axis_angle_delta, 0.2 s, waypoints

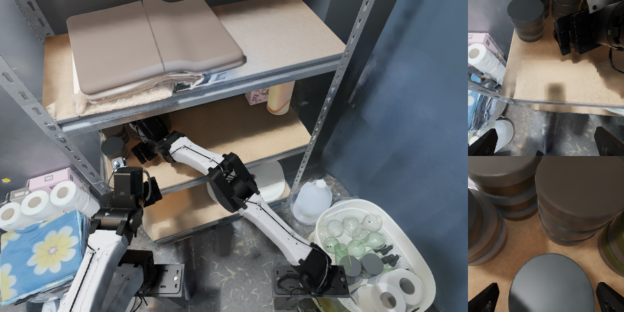R 457 302 379, 49 55 -68, 75 -66 0, 93. L 224 275 473, 65 30 -70, 41 -91 -1, 94. Camera -139 -16 1195, 56 0 -83, 0 -100 0

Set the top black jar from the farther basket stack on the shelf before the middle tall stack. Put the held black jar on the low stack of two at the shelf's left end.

right position: -1.1 -0.9 0.2; rotation: -0.24 0.61 0.76 1.1; gripper: 9.5
left position: 0.0 0.0 0.0; gripper: 9.5
